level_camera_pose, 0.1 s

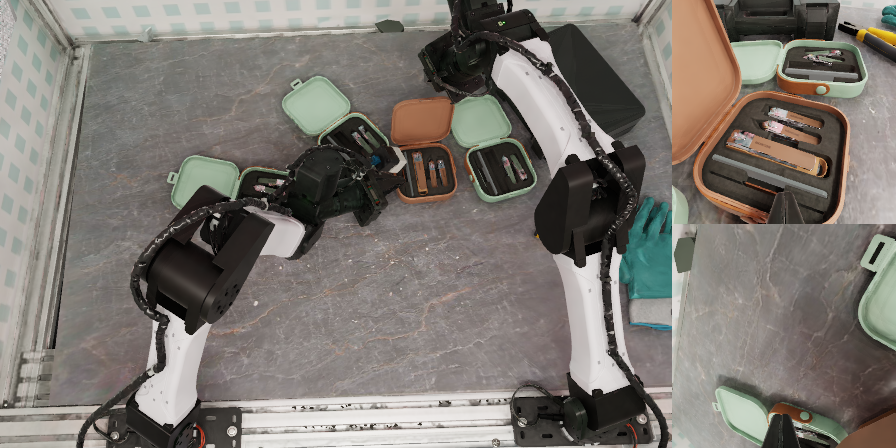R 148 777 577, -28 88 38, 51 47 -72, 0. L 89 849 415, 84 36 41, 43 3 -90, 0. Camera 880, -2 93 37, 100 2 0
R537694394472588538551547428000 L522712354584536541543503410000

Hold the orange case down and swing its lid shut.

R537695392470588537548548426000 L521716353583540540543501410000
